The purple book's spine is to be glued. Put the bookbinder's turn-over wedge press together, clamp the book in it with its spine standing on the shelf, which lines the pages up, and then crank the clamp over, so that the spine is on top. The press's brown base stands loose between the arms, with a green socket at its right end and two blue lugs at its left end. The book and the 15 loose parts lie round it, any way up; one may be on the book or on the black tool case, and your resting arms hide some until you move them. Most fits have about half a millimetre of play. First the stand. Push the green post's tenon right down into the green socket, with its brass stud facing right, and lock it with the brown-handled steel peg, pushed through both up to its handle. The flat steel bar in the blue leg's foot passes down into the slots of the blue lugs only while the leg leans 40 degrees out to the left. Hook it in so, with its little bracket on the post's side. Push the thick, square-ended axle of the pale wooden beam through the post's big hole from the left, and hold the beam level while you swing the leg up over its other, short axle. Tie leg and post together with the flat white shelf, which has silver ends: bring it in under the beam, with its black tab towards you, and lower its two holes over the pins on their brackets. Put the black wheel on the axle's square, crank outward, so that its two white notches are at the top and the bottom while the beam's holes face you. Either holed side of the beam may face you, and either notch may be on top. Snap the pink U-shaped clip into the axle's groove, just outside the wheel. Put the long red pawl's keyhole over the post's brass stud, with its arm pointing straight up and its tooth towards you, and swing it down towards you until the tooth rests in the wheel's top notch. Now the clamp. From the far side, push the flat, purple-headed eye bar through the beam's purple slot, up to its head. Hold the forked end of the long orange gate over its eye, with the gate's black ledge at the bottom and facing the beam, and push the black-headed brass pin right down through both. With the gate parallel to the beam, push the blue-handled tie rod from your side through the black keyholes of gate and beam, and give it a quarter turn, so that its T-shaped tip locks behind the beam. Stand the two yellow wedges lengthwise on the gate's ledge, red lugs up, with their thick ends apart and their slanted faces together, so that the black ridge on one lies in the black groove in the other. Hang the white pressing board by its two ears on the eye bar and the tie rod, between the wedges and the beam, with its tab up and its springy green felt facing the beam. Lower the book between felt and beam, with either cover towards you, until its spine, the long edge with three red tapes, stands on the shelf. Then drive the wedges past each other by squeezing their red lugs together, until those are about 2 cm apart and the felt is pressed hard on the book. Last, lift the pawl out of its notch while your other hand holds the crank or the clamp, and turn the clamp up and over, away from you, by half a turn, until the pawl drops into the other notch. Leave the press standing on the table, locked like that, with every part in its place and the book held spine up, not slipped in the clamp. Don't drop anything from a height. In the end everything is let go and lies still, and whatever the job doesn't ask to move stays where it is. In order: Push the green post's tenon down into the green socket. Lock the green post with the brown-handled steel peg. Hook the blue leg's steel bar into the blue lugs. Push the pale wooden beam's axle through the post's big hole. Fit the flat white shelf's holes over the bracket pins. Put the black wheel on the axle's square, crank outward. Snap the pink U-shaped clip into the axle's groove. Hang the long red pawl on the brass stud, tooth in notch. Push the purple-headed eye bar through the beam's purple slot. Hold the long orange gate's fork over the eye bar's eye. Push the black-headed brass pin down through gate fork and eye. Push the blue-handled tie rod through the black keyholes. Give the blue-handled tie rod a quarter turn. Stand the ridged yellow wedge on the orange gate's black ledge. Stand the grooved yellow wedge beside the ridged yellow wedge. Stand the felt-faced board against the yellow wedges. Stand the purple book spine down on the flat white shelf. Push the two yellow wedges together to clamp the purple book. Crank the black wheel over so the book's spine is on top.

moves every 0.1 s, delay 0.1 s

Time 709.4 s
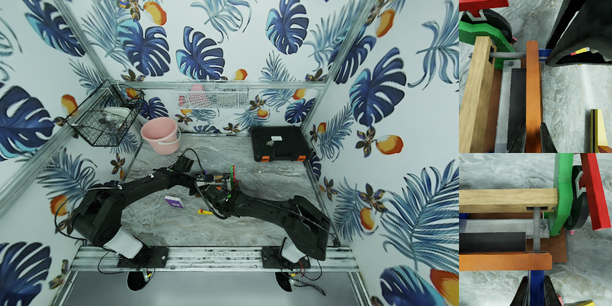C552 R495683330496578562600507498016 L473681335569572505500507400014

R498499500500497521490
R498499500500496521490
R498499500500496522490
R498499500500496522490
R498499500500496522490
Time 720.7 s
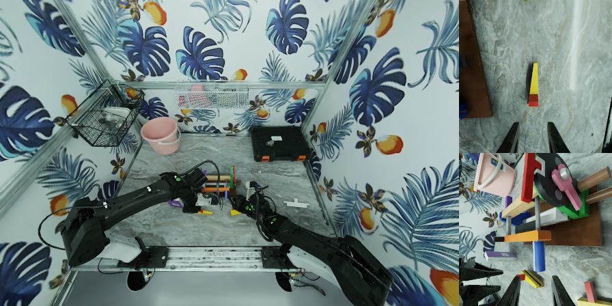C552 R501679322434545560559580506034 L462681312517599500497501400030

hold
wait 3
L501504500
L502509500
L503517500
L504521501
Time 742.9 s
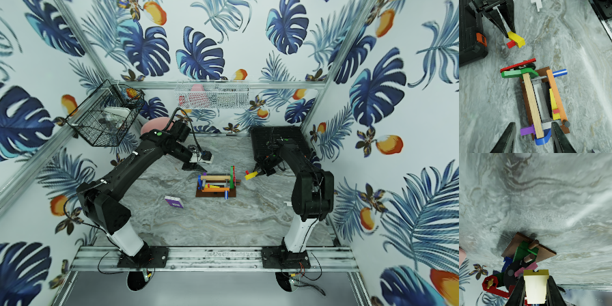C552 R534675354451587501547528416023 L473644344566575499477519405038

R511476535512489508490 L505498499499502497500
R514474539514490508490 L504500499499502498500
R514474538514489508490 L504501499499502498500
R510477531512490507490 L503502499
R506476530514489507490 L502503499
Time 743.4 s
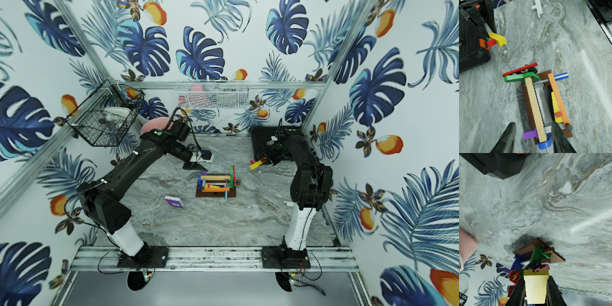C552 R541669370445583509552542426023 L475643344568574498476520405038

R504475529516488507490 L501502499
R487475518518486508490
R471476504520484509490
R458480490518484509490
R451474486521485509490
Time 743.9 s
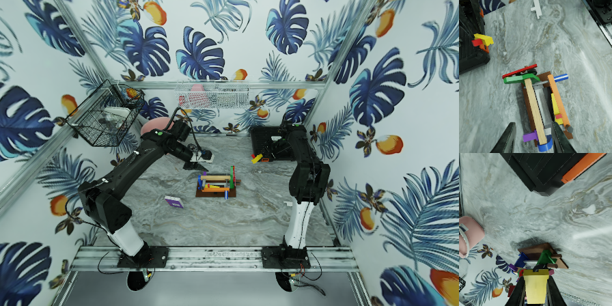C552 R539668374439579511558553438023 L475643344568573498475520405038

R454467491523487508490
R456465493524488509490
R458467495524489509490
R459472494521489509490
R457472492521488510490
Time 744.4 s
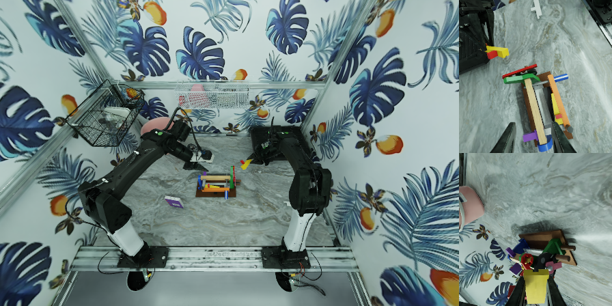C552 R523665366433573513562565457023 L475643344568573498475520405038

R455470492521488511490
R457469491520489511490
R455467490520489512490
R454467490520488513490
R455468490520489513490
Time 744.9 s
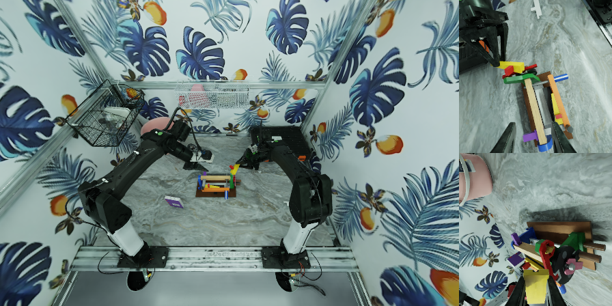C552 R507663359426566513562574475023 L475643344568573498475520405038

R465469494517491512490
R470469496516492511490
R474469498515493511490
R474470496514493510490
R475471495513493510490
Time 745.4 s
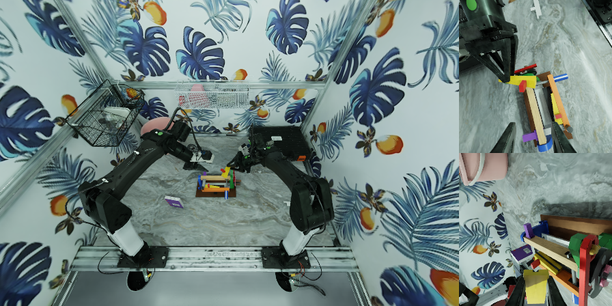C552 R497661355421560513559580489023 L475643344568573498475520405038

R479471497512494509490
R483472498511495509490
R484472498510495509490
R485473497510495508490
R484472497510495508490
